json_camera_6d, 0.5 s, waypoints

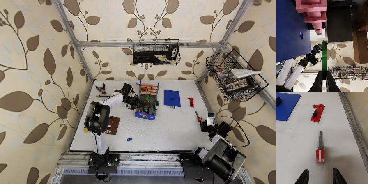R 502 229 875, 5 -27 96, 100 2 -5, 37. L 44 108 860, 87 40 30, 18 -81 55, 7. Camera 889, -1 -63 -78
{"right": {"position": [0.502, 0.229, 0.875], "rotation": [0.005, -0.962, -0.271, 0.999, 0.018, -0.045], "gripper": 0.037}, "left": {"position": [0.044, 0.108, 0.860], "rotation": [-0.464, 0.427, 0.776, 0.181, -0.812, 0.555], "gripper": 0.007}}

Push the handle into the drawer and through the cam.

{"right": {"position": [0.502, 0.229, 0.875], "rotation": [0.006, -0.962, -0.271, 0.999, 0.019, -0.046], "gripper": 0.038}, "left": {"position": [0.046, 0.126, 0.869], "rotation": [-0.486, 0.475, 0.733, 0.183, -0.765, 0.617], "gripper": 0.000}}
